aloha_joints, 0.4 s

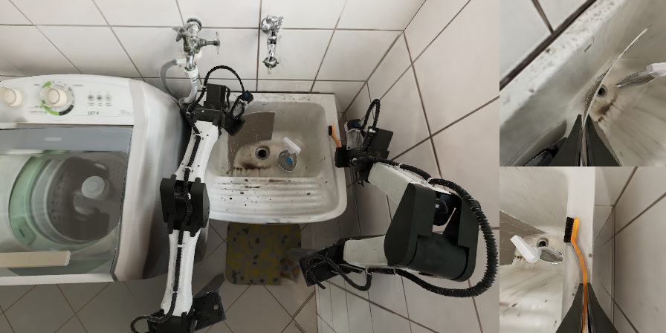R joints -34 93 38 -2 -10 -15, 311 -401 298, 54 -15 -83, -27 -96 -1, 5. L joints -26 159 143 -41 21 36, 550 -108 286, 29 -54 -79, -92 -39 -7, 6. Camera 124 -1 1038, 30 -10 -95, -33 -95 0
[-0.454, 2.783, 2.493, -0.719, 0.365, 0.631, 0.06, -0.590, 1.628, 0.665, -0.035, -0.181, -0.260, 0.05]

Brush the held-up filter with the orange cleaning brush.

[-0.455, 2.788, 2.491, -0.713, 0.362, 0.633, 0.53, -0.585, 1.628, 0.669, -0.042, -0.172, -0.261, 0.42]
